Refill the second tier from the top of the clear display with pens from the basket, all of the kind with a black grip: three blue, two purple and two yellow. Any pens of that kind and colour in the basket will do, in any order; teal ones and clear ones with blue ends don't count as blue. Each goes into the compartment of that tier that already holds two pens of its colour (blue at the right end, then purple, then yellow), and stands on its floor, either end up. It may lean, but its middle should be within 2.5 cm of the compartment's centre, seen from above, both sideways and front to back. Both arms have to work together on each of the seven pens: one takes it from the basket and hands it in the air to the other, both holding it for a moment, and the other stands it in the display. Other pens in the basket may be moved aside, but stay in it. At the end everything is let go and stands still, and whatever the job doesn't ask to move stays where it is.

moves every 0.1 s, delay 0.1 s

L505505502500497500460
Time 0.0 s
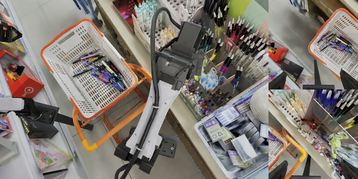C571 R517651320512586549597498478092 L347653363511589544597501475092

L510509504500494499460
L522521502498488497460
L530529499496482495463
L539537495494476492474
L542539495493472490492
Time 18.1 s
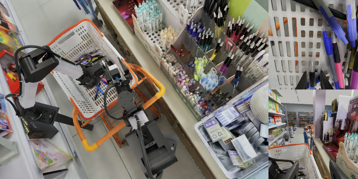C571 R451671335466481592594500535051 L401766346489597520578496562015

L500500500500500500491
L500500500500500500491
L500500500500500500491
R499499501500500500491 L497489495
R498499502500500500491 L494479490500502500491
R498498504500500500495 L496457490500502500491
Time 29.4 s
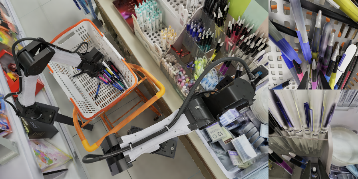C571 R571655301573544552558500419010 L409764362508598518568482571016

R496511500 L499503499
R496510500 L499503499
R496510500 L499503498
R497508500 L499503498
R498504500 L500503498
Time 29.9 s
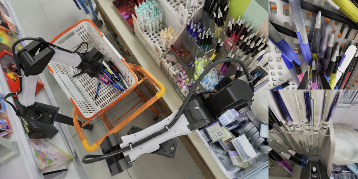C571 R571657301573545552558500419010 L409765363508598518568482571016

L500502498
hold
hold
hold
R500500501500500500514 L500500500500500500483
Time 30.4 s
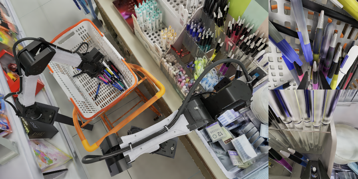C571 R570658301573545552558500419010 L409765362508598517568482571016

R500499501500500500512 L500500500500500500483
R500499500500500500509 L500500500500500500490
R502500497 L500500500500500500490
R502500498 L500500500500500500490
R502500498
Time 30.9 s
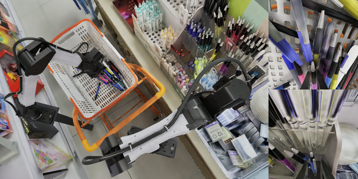C571 R570658302572545553559501419021 L409765362508598517568482571010

R492497493499501502500 L495489495
R481495488498501504500 L491478489499500501490
R469478484500500501500 L490454486
R464457485503499495500 L496431487500500500490
R455449502508494490500 L508411491501500497490
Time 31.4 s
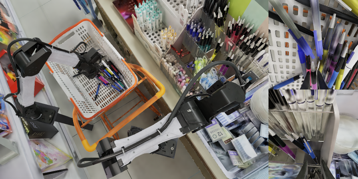C571 R562659297570552550558502418021 L405759358504599513569488571010

R447454518511489488500 L514405493500500494490
R438473538513483491521 L529402494497501487490
R435490548514480495521 L540401495495501480490
R436501552514479498511 L549404496490503471490
R438506552513480501500 L553407496485504464490
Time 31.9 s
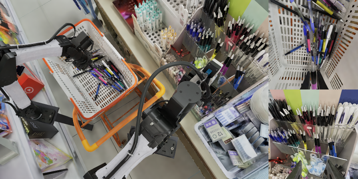C571 R534643311560527575578504437042 L411720356514599505569487571010

R435505550513480501500 L553421495480506460490
R433505549514480501500 L549432494478508458490
R430509543514479500500 L547442490476510457490
R428514538513477499500 L546449488474511458490
R426523530511475498500 L542457488474511461491
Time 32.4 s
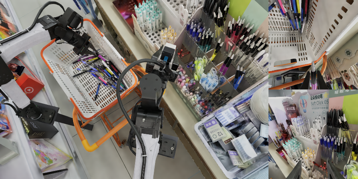C571 R503641331528502596595514472042 L429696358559578481562471573010

R424529526509474496500 L540459490475511463491
R424534518507474494500 L534461491479509468491
R426535513506474492500 L528464491481508472491
R431536507506475491500 L519471491484506480491
R433537503506475490500 L513476493486504486491
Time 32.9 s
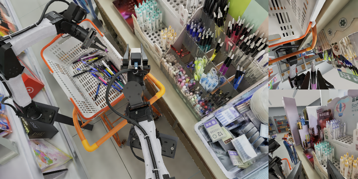C571 R474649338495480598599514508042 L441687357579546460558465574010

R435540505502477489500 L508482495490502491491
R438541507499479488500 L505486496493501494491
R446532515498483489500 L503489497495501496491
R452520521498487491500 L502492497496501497491
R463506521499490494500 L501493498497500498491
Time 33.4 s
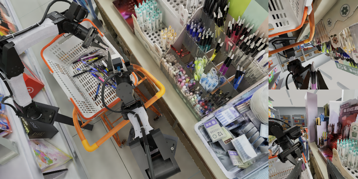C571 R455662342474481595596505527042 L443684357581538456556465575010

R471489518503492497500 L501493498497500498491
R480485510504494499500 L501494498497501498491
R484489504503495499500 L501496498
R486492501502495498500 L501497499
R487492501502495498500
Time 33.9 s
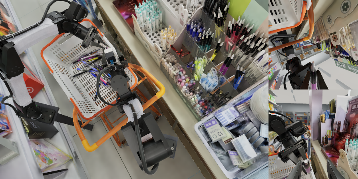C571 R449663347470482594595502531042 L443682357582535455556466575010

R487492501502495499500
R488493501502495499500
R490496500501496499500
R493499500
R496500500
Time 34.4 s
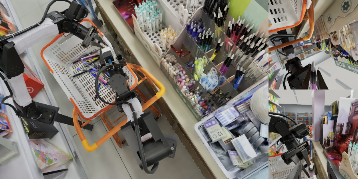C571 R446661347467481592594501534042 L443682356582535455556466576010

hold
hold
hold
hold
R501500500500500500460
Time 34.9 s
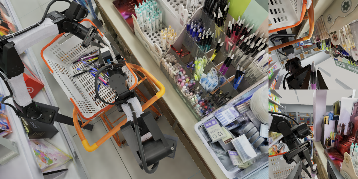C571 R446661347466481592594501535042 L443682356582535455556466576010

R501500500500500500460
R501500500500500500482
R501500501500501500490
R501500501500501500490
R502500501500501500491
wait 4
L500501499500500501517
L500500499500499501517
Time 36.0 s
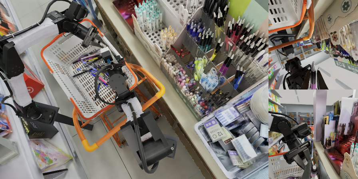C571 R446662347465481592594501535010 L443682357582535455556466576012

L500500500501499500513
hold
hold
L499501499
R508503499496503499491 L491502500499499503500
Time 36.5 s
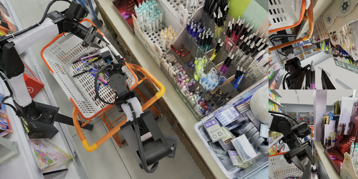C571 R446662348465481592594500535010 L443682357582535455556466576025

R515506498492507498491 L484502502498499506500
R529493492492512500491 L476504510505499509500
R541477488495516503491 L473502523516498508500
R551464486497519506491 L474510527526499513500
R555459485497521507491 L474520523530499520500
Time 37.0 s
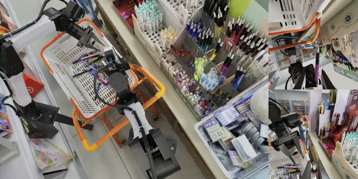C571 R453665345474499597597499526010 L436685358578545457558475578025

R558458483497522508491 L475523518532498524490
R559457482497523508491 L473520517533498527490
R563457480496524508491 L470521514532497529495
R566457479496525508491 L471526513531497530500
R570455477496526509491 L473531515531496530500
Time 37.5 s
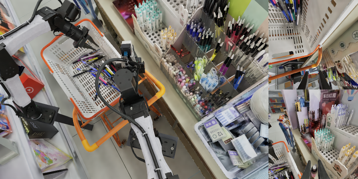C571 R477653339503512599600502497010 L426695364559578480564470571016

R572455475496527509491 L473532518532495530500
R573458474496527509491 L474542516530494527500
R573460474497526509491 L474551513529494525500
R573465476497525508491 L474561508523494520500
R571473480495523507491 L475566504518495516500
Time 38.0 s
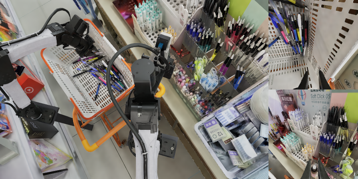C571 R514634326545526586587507452010 L420717367530594516572467561016

R571480484493521506491 L477568501512497512500
R573483486493520505491 L478575496506499511500
R570488490493517504491 L478573493501500511500
R566492492493515503491 L479566492498500510500
R554497496494511502491 L484549499498500509500
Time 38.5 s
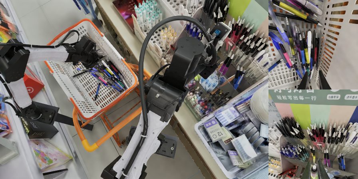C571 R547628321568540561565504424010 L414744367522594525573467560016

R545497497495509501491 L487539504498499508500
R531496498497505501491 L490529508499499507500
R523497498498504500491 L495520513501499504500
R512499499 L499509515502499502500
R505499499 L500503513503500502500
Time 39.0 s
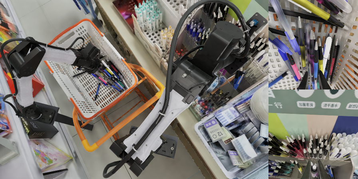C571 R561628320573544552557500418010 L411756366516597520574475563016

R502498499 L500501511503500502500
R501498499 L499501509503500502500
L498502508502500502500
L498502508
L498502507
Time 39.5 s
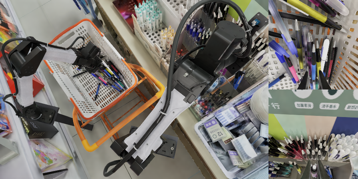C571 R562628320574544551557500418010 L412755367515597521574475563016

L498501505
L498501502
hold
hold
hold
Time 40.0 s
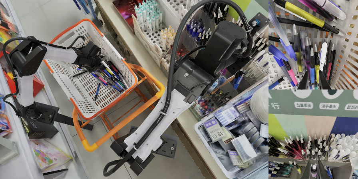C571 R562628320573544552557500418010 L411756369514596522574475562016

hold
L510499495499499495500
L520498491498497490500
L528499484496495487500
L529502476493493486500
L525507472492495490500
L519511472491497494500
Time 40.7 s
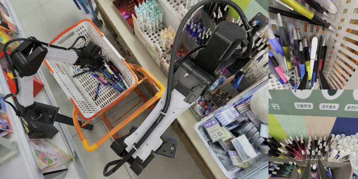C571 R562628320573544552557500418010 L418754369523594525568466565016

L509511477493498497500
L507506484495499497500
L507502489497499497500
L506501489497500497500
L506501489497500497500
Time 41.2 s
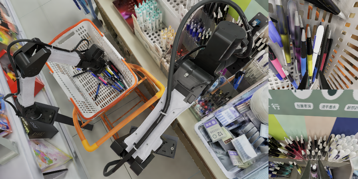C571 R562628320573544552557500418010 L420757365525595521566468568016

L506501489497500497500
L504502490497500498500
L500502492
L498502495
L498501497
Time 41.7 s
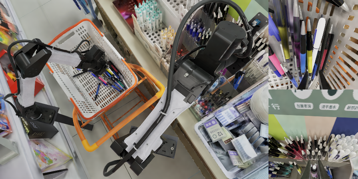C571 R562628320573544552557500418010 L422757363527594519565467568016

hold
hold
hold
R500503501 L505507500500502501500
R500506501501500500491 L509515500500503501500
R499513502 L509514501500503501500
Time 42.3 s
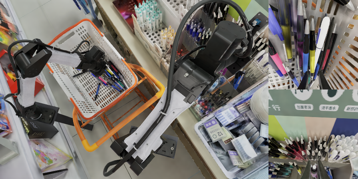C571 R562627321574542552557501418010 L422760362526595518566469569016

R497520501 L508506504
R496525501499501501491 L509497508
R495527501 L510495509
R495530499 L509496508
R495532499 L508497507
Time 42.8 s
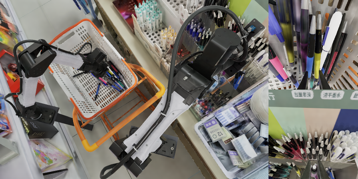C571 R562634321574541553557501418010 L422762361525595517567470568016

R495534499 L505498505
R495535499 L502500502
R494536498 L501503501
R494536498 L500505501
R494533498498501503491 L501506501
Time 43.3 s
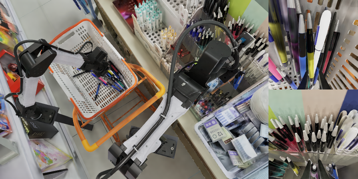C571 R561647320574541553558501418010 L424762362526595518567469567016

R494530498498501503491 L502505502500500501500
R495524499 L503504502
R495520499 L502504502
R495517499 L501504500
R495517499 L501505500
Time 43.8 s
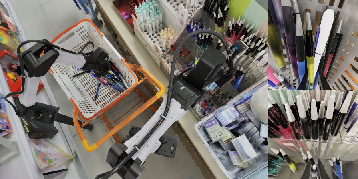C571 R560655320574543552558500418010 L424764363526595517567469567016

R496514499 L501503500
R497510499 L501502500
R497507500
R497506500
R497506500
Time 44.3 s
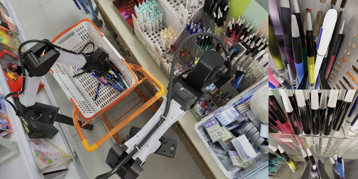C571 R560656320574543552558500418010 L424764363526595517567470567016

R497506500
R497506500
R499504499
hold
hold
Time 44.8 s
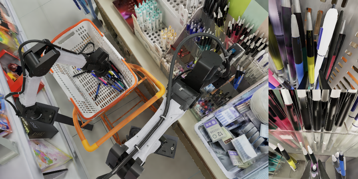C571 R559658320574544551557501418010 L425765363526595517567470567016

hold
hold
hold
hold
hold
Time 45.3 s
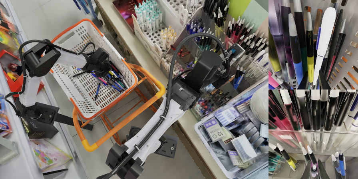C571 R559658320574544551557501418010 L425765363526595517568470567016

hold
L500502501499500501500
L500504501
L500504501
L498504500
L498503499
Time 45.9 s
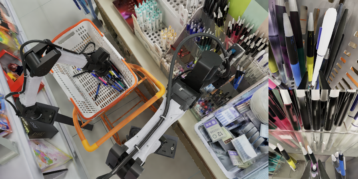C571 R559658320574544551557501418010 L426765363526595517567469567016

L498503499
L498503499
L497503499
L498503499
L498503499
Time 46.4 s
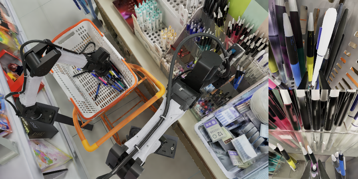C571 R559658320574544551557501418010 L426765363526595517568470567016

L498503499
L498503499
L498503499
L498502499
L498503499
L498503499
L498502499
L493495497500500501500
L489487496501499502500
L478478498503501506500
L468468502506503510500
L468465511509504511500
